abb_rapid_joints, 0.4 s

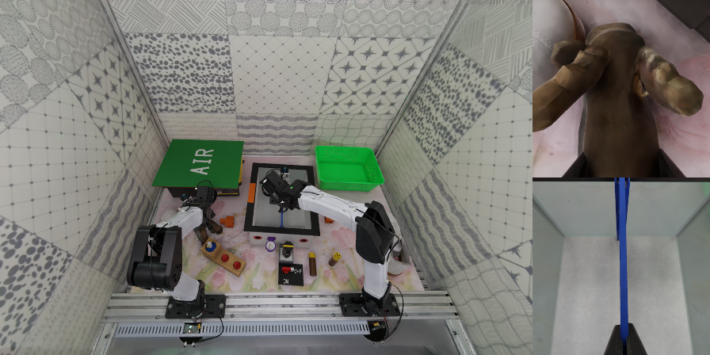R joints 49 113 95 -44 32 44, 383 -8 145, 64 -6 -77, -7 -100 1, 5. L joints -4 87 45 -25 -23 -44, 321 349 50, 38 35 -86, 71 -71 2, 49. Camera -132 80 886, 63 -2 -77, -1 -100 2
T_ROB_R: MoveAbsJ [48.8,113.4,95.1,-44.4,31.5,44.1], vmax, fine, tool0;
T_ROB_R: g_MoveTo 5.0;
T_ROB_L: MoveAbsJ [-3.5,86.9,45.1,-25.0,-22.8,-44.2], vmax, fine, tool0;
T_ROB_L: g_MoveTo 48.5;

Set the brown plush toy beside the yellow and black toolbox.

T_ROB_R: MoveAbsJ [48.6,113.0,91.2,-39.6,30.6,43.9], vmax, fine, tool0;
T_ROB_R: g_MoveTo 0.0;
T_ROB_L: MoveAbsJ [-3.4,87.0,45.2,-25.7,-22.7,-44.0], vmax, fine, tool0;
T_ROB_L: g_MoveTo 11.8;
